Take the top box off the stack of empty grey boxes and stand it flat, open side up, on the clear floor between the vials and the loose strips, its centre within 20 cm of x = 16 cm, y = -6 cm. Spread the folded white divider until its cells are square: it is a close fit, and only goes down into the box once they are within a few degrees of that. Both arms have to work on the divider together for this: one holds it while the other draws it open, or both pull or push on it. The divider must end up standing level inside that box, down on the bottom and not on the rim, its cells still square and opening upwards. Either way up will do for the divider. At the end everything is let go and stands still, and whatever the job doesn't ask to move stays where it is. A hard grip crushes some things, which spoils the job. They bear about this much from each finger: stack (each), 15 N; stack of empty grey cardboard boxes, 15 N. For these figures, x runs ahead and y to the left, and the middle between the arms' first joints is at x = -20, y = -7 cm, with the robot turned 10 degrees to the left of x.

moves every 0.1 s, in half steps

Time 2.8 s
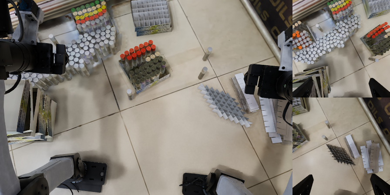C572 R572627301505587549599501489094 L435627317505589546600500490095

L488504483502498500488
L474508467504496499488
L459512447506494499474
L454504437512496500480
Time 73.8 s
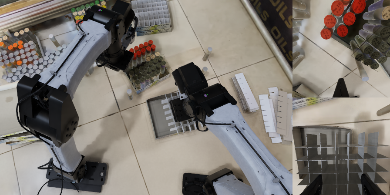C572 R530675296500598521596494526063 L474673329499600497590499456000

R480496488499506490500
R480496488498506488490
R480496488498506488490
R482496488499506490504
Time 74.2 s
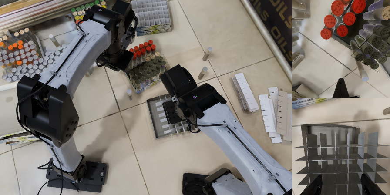C572 R525675294502598520596493527063 L474673329499600497590499456000

R493498491501506490500
R495504495501506490500
R496508499501504490490
R496508501501504492490
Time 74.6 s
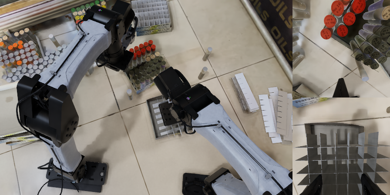C572 R523675292503598518596492526063 L474673329499600497590499456000

R499510504503504492504
R499512506503504494500
R501514506503502492500
R503512506503502494490
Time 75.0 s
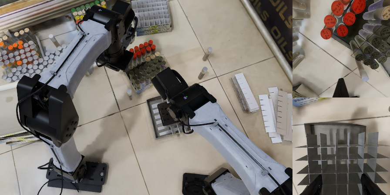C572 R522676292504598518596492525063 L474673329499600497590499456000

R505508505503502494490
R504508503503502494504
R506508503503502492500
R506508503503502492500
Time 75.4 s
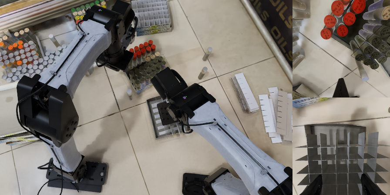C572 R522676293504598519596491525063 L474673329499600497590499456000

R506508501501502494500
R504506499
R504504498
R503504496
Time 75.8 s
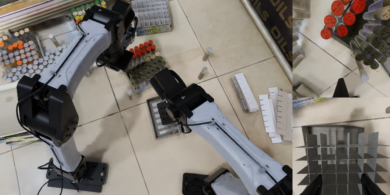C572 R522677293506598520596489524063 L474673329499600497590499456000

R502504498500500498490
hold
R500500498500498500504
hold
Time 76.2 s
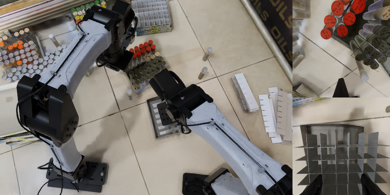C572 R523677293507598519596488524063 L474673329499600497590499456000

hold
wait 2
R496508502
R492516503500502502500
R489524505
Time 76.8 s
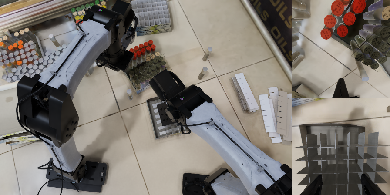C572 R522679293507598519596488524063 L474673329499600497590499456000

R487526508
R489520507
R491516507500502502490
R491516507500502502504
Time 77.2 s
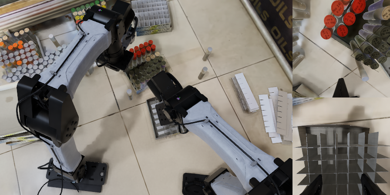C572 R521682294507598519596488524063 L474673329499600497590499456000

R493518507
R493520507
R493520507
R493518507500502502490
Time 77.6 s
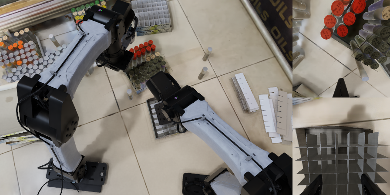C572 R521684295507598519596488524063 L474673329499600497590499456000

R495512505
R494506503500502502504
R496504502
R498504500
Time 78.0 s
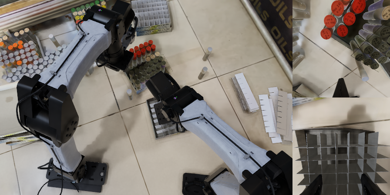C572 R520685295507598520596488524063 L474673329499600497590499456000

R498504500
R498504498
hold
hold
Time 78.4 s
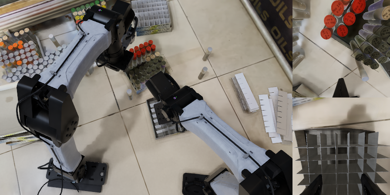C572 R520686295507598519597488523063 L474673329499600497590499456000

hold
R491502505
R483504510
R478502515
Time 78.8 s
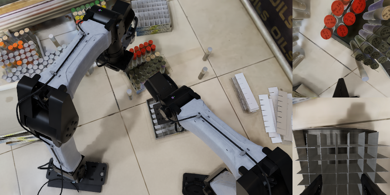C572 R520687295509598518596487523063 L474673329499600497590499456000

R470496520502500502490
R469500524
R469504526503500506504
R475508523507500511500
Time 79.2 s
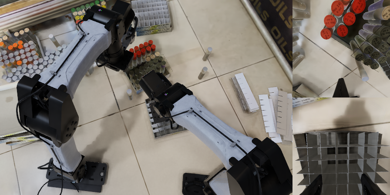C572 R517689297509598517596487523063 L474673329499600497590499456000

R480506521510500517500
R488506516515500522490
R495508509517500524490
R495504509515500522504
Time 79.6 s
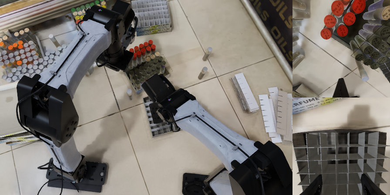C572 R516691297502597523597493522063 L474673329499600497590499456000

R493504511512498519500
R493504511510498517500
R493504511510498515500
R495506511507498511500
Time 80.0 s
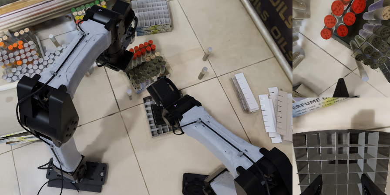C572 R516693297496596526598499521063 L474673329499600497590499456000

R493508511505496507490
R495506509503496506504
R499504508
R501502506
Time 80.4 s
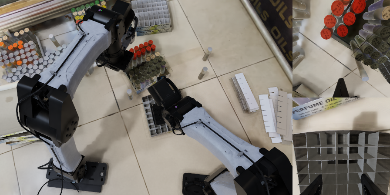C572 R515693298493596528598501522063 L474673329499600497590499456000

R501502506500498502490
R502502504
R502502504500498500504
R502502504
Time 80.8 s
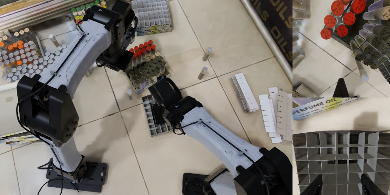C572 R515694298492596528597501523063 L474673329499600497590499456000

hold
hold
hold
hold
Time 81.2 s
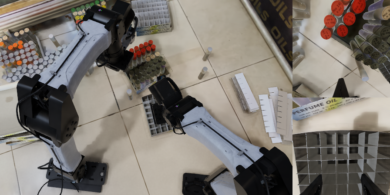C572 R515694299492596528597501523063 L474673329499600497590499456000

hold
R502500500500502500514
R500500500500502500510
R500500500500500500507
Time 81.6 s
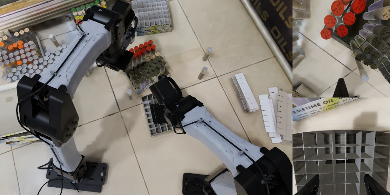C572 R516694299493596528597501523074 L474673329499600497590499456000

R496500499
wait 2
R498482496
R499462494
R499426494
R499392496
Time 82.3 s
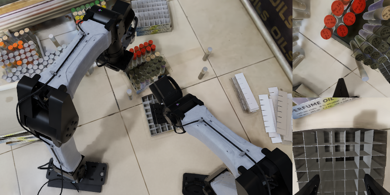C572 R516690298494596526597500523074 L474673329499600497590499456000

R496368501
R499366494
R508410485
R511450476
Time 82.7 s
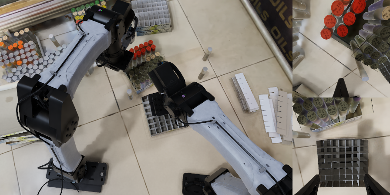C572 R514674301492595529597501523074 L474673329499600497590499456000

R513478476
R508480483
R503478492
R501476494
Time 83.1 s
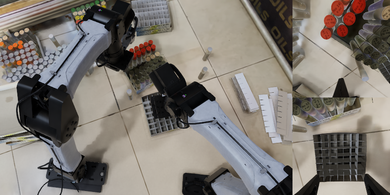C572 R516674298494596526597500523074 L474673329499600497590499456000

R498476498
R496480501504500503500
R496488502
hold
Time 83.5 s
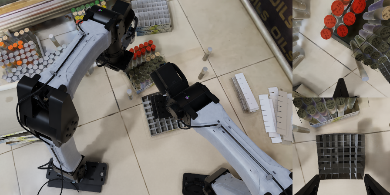C572 R516671298493596528597501523074 L474673329499600497590499456000

hold
hold
hold
hold
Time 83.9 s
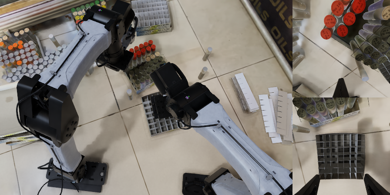C572 R516671298493596528597501523074 L474673329499600497590499456000

hold
hold
hold
hold
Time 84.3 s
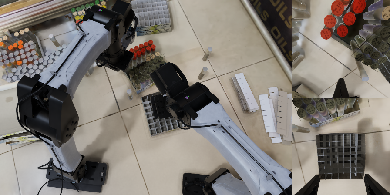C572 R516671298493596528597501523074 L474673329499600497590499456000

hold
hold
hold
hold
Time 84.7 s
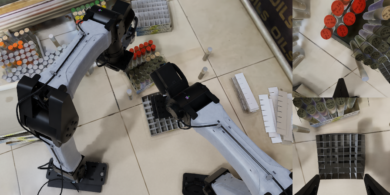C572 R516671298493596528597501523074 L474673329499600497590499456000

done
